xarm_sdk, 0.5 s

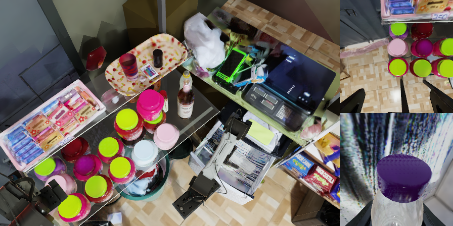R 76 -545 -186, -4 -47 -88, 21 -87 45, 60. L 276 236 407, 49 1 -87, 1 -100 -1, 92. Camera -69 16 1231, 35 -29 -89, -64 -77 0
right.set_servo_cartesian([76.4, -544.7, -185.9, 152.7, 7.8, 9.5])
right.set_gripper_position(549)
left.set_servo_cartesian([275.7, 236.4, 407.0, -179.7, -29.1, 0.3])
left.set_gripper_position(850)

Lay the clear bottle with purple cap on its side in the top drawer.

right.set_servo_cartesian([64.4, -533.7, -217.6, 154.6, 10.4, 7.7])
right.set_gripper_position(178)
left.set_servo_cartesian([275.8, 236.4, 407.2, -179.7, -29.2, 0.3])
